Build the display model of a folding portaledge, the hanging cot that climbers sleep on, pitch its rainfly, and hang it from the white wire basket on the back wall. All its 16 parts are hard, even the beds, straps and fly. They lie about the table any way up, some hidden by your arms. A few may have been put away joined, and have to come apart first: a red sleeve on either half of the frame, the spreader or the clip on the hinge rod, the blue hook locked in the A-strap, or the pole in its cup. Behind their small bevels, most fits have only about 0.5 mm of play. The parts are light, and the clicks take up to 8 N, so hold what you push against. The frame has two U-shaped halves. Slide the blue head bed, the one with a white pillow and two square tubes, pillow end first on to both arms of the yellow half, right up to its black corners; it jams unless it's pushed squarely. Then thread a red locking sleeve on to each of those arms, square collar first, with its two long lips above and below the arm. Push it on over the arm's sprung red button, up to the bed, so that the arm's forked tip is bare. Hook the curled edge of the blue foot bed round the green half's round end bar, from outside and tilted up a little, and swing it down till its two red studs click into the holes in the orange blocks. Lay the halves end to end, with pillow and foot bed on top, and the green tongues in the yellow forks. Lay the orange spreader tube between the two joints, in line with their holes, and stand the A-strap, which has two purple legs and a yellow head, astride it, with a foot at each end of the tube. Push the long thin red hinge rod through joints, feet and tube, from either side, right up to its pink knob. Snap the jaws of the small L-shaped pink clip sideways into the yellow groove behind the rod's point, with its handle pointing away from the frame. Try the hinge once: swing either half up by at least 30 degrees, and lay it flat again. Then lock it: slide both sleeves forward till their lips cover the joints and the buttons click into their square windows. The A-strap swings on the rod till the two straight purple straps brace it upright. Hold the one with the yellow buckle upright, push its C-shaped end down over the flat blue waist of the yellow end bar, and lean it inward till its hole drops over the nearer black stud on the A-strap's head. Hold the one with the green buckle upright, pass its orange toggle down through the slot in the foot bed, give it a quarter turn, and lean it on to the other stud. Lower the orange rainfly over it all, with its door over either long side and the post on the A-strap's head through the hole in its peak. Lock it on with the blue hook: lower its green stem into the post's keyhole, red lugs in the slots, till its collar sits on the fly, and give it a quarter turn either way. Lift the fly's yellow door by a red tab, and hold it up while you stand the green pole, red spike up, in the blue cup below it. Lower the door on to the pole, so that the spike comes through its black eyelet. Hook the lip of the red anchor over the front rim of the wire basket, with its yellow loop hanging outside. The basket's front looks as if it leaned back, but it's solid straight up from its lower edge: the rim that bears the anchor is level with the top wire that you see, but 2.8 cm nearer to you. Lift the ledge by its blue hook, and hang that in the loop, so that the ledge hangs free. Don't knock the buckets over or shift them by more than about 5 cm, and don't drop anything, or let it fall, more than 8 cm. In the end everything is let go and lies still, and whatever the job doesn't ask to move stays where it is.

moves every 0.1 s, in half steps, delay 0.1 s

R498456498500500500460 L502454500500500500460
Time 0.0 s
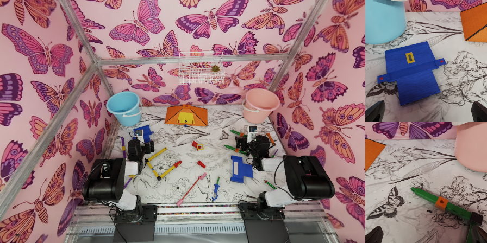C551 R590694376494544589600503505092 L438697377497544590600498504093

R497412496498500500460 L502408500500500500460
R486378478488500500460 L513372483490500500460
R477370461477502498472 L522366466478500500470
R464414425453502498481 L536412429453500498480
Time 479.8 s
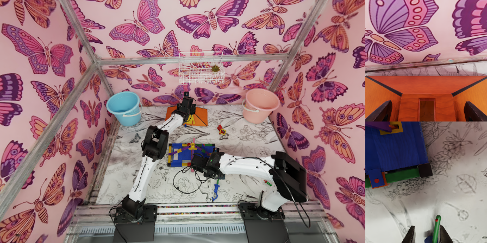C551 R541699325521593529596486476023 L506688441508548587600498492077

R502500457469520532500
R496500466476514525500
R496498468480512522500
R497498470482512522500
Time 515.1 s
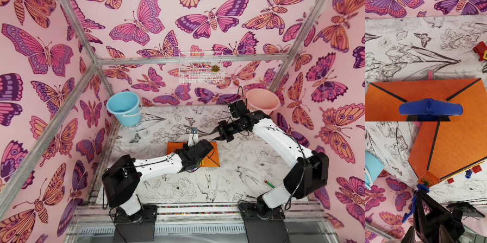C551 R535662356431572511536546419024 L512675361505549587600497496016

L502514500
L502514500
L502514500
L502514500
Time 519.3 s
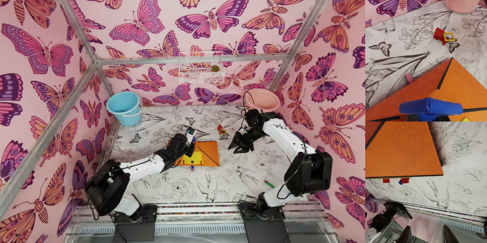C551 R562676344448585489581545462032 L513678361556548567578495438016

R588538437514442477500 L507500481503562504500
R586534438514442477500 L507498482503562504500
R586536438514442477500 L509498482503562504500
R586536438512442477500 L507500481503560504500
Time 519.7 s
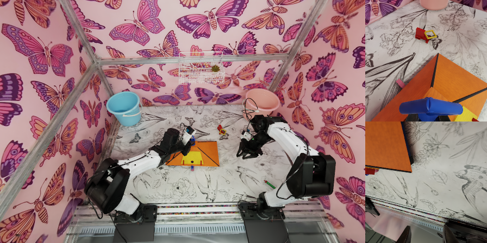C551 R573681338459590484591539487032 L513678360572547550559496419016

R588536437512442477500 L505500481503560504500
R587536442512444477500 L503500481503558504500
R587536444514442477500 L503500481501558504500
R586538448514442477500 L500500480502558502500
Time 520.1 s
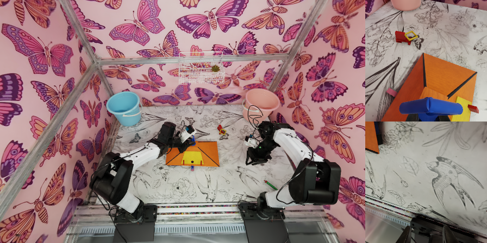C551 R584686331472594482594531512032 L513678359583548529535496406016

R587538450514442477500 L498500480502558502500
R587538452514442477500 L495500481502556502500
R585538454514442477500 L495498481502552502500
R580536457512444477500 L495498481502538502500
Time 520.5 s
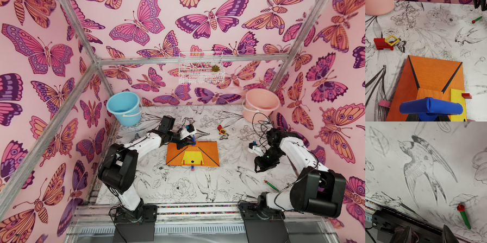C551 R595692324484598484591520536032 L513678358587548506509496400016

R572532461511448480500 L493498483502522500500
R561526467509454482500 L493498485500512500500
R542518476504466487500 L496496489500508500500
R535514478502470487500 L496496489498506500500
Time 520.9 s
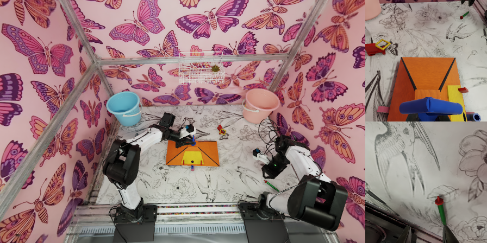C551 R605696320495599489583510555032 L513678358588548498498499400016

R531516478500474490500 L496496489
R530516472500480490500 L498498490
R526514473501482492500 L499498492
R522512476501484492500 L499498494
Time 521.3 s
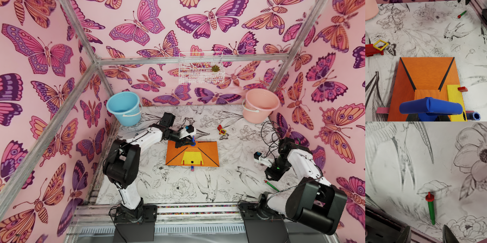C551 R608697319500600492577505564032 L513678357587548496496499400016

R520512476499484492500 L499498496
R520514476499484492500
R518514474497486494500
R512510477497490494500
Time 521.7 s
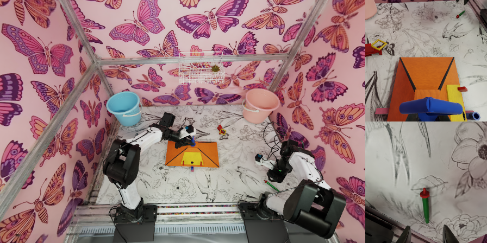C551 R611698317503600494573502569032 L512678356587549495496498400016

R507508481495494497500
R505506481495496497500
R503506481495498497500
R502506479495498497500
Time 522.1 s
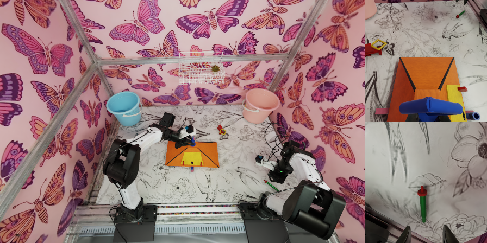C551 R612699317504600495570501571032 L512678356587549495496498400016

R502506479495500497500
R501506482
R500502488
R499502494
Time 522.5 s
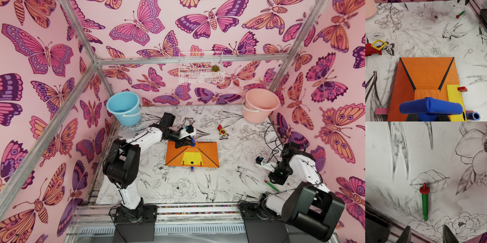C551 R612699315505600494570500571032 L512678356587549495496498400016

R499500496
hold
hold
hold
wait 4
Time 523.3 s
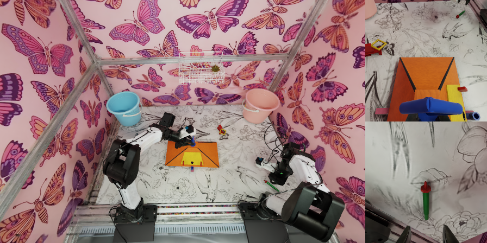C551 R612700315506600494570501571032 L512678356587549495496498400016

hold
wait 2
R500530500 L500498500500500498515
R502556502498498502500 L500498500500500498515
R503560504 L500496502502500498510
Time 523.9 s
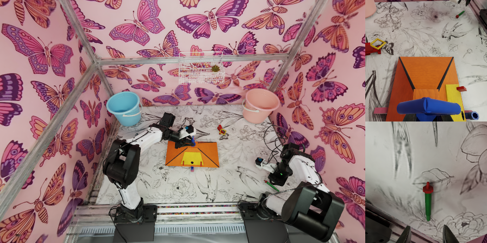C551 R612702314505600492570503571032 L512678356587549494496495400025

R511548516 L503494508508500497500
R514536524509498494500 L503494508508500497500
R514534522509498494500 L495490507508500497500
R511538518508498497500 L485488505
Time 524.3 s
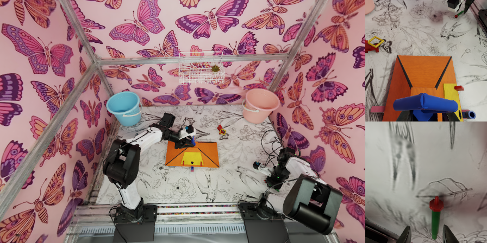C551 R611710312503599490570505571032 L512679356587549494496495400030

R511526516508498497500 L478484502
R511514518508500497500 L474482501
R511504518508500497500 L477478496
R509502517506498497500 L481474495506504499500
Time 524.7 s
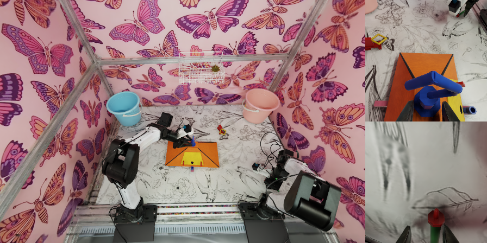C551 R612713313504599491570504571032 L509679357587549495498493400030

R506502513 L483468497506504499500
R506502511 L484464499508504497500
R504502509 L484460503509504496500
R503502508 L490464502511504496500
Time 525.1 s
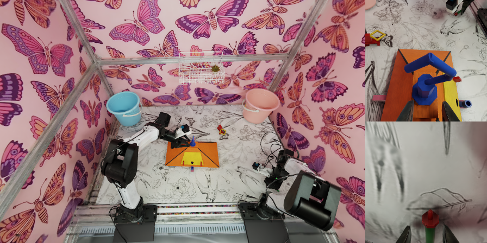C551 R612713314505600492570502572032 L506678356587550494498492400030

R501500504 L496466501511504496500
L500470500511504496500
L500470500509502496500
L500470502509502496500
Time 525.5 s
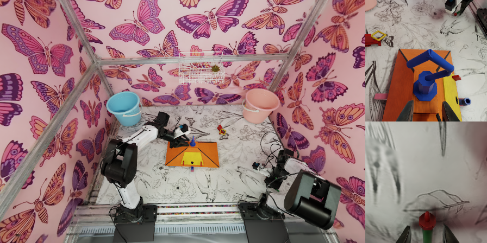C551 R613714314505600492570502572032 L505678356587549494497492400030

L500470502509502496500
L500474502509502496500
L500482502508502499500
L500494502
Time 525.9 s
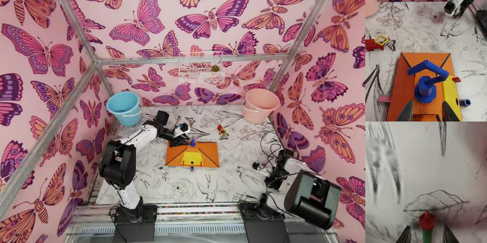C551 R613714314505600492570502572032 L505674356587548495496496400030

hold
hold
L498504500
L500504500
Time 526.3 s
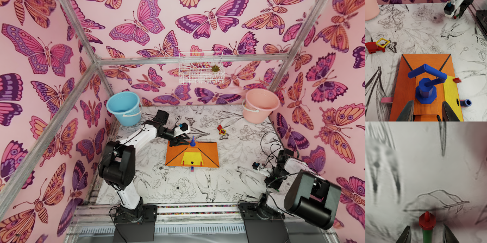C551 R613714314505600493570502572032 L505674356588548495496498400030

L500504502
hold
L498504502
hold
L500504502
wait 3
L500504500
hold
hold
L498504500
R500500502500502500469 L500504500
R500500502500502500469 L500504500
R500500502500502500487
R500500500500500500492
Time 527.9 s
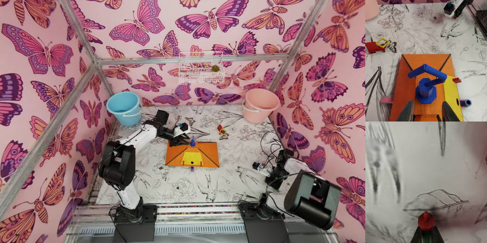C551 R613713314505600493570502572009 L505674356588548495496498400030

R500500500500500500492
R500500500500500500492
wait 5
R500478500 L496498491501486496500
R500454500 L491498483503472493500
R491434506505502503492 L485492474506460491500
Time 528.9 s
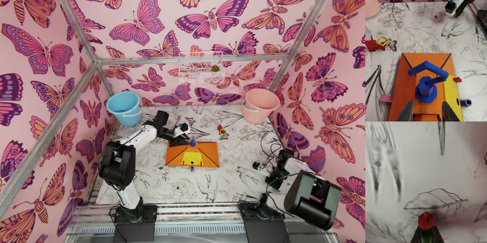C551 R613712314505600493570502572009 L505676355587549497499495400030

R479428506507502507492 L487470484514452487500
R451438509513506518492 L489456498520450484500
R429446515521508525492 L492460501520450484500
R437466511516508523492 L497466509516462487500
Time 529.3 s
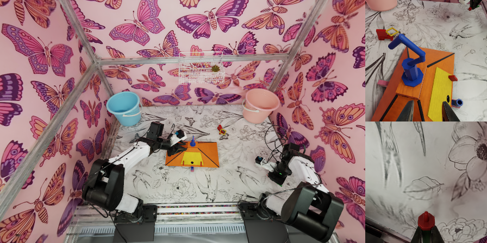C551 R611700318504600501571496571009 L501676349587546517520497402030

R434466518521510525492 L496470509514462487500
R432464526525512526492 L493472505514458487500
R442468527524510522492 L492478499512464488500
R436466530527512524492 L492474499514464487500
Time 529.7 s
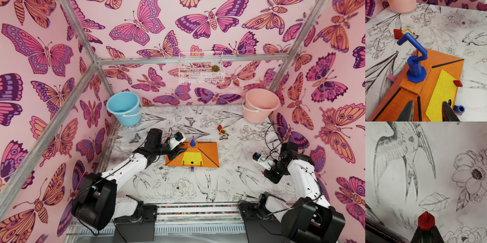C551 R602695320494599513573496568009 L501675348584543533537499407030

R428468531529514525492 L491470504516460487500
R432472530526510522492 L492476499514464489500
R426476529527512524492 L492476499514462487500
R422484528525516524492 L489476504516460487500
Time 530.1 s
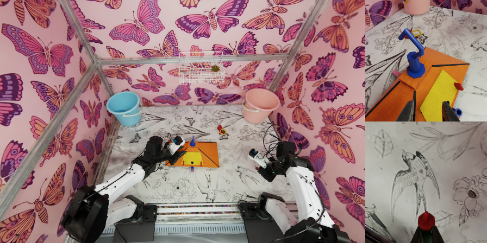C551 R593689323486595527575493565009 L500675345579540547550501414030

R419490527525516524492 L488482500514460487500
R418492529527518526492 L488480500514458485500
R419490533529520525492 L486478502516456485500
R420490539529522525492 L486478502516456485500
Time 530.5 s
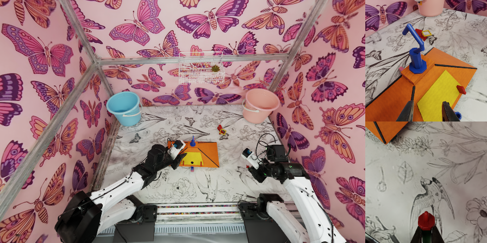C551 R580687324477590537577493564009 L500676343572537559563503422030

R420488543531526523492 L484480503515454483500
R423484548535530524492 L482478503515452483500
R430480549537532524492 L482478503515454483500
R429478547541536527492 L480478504515452481500
